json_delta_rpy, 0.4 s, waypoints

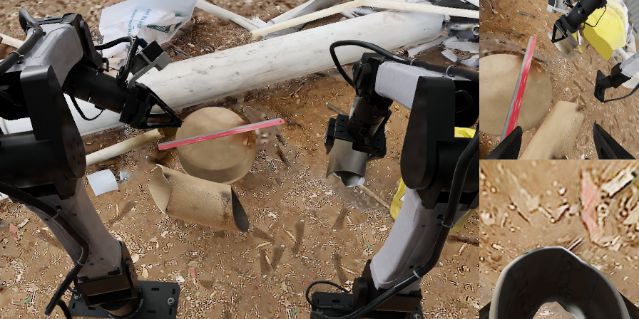R 339 -218 32, 1 3 -100, -19 -98 -3, 80. L 292 155 190, 0 -86 -50, -74 -34 58, 70. Camera -125 2 699, 54 3 -84, 6 -100 0

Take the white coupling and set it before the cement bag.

{"right": {"position": {"x": -1.0, "y": -4.4, "z": -10.8}, "rotation": {"roll": -1.4, "pitch": 1.1, "yaw": -0.5}, "grip": 1.00}, "left": {"position": {"x": -7.2, "y": 21.2, "z": -11.7}, "rotation": {"roll": 7.1, "pitch": -6.5, "yaw": -5.7}, "grip": 0.73}}
